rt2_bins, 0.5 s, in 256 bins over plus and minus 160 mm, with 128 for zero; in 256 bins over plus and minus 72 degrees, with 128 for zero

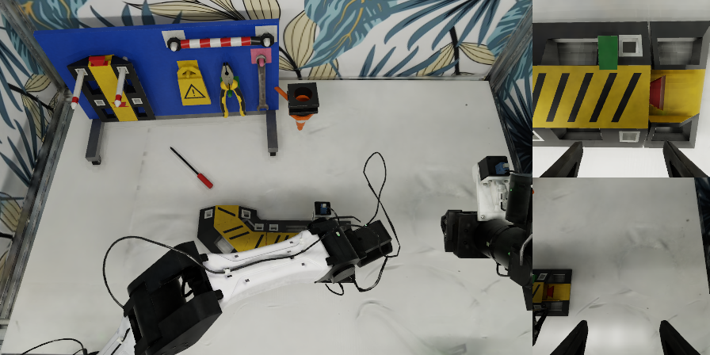R 249 -317 219, 58 0 -82, -1 -100 0, 64. L 230 -88 40, 25 1 -97, -1 -100 -2, 71. Camera -10 -2 861, 48 2 -88, 1 -100 -2

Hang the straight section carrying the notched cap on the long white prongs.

0 128 128 128 128 128 128 77 128 127 126 128 128 128 52
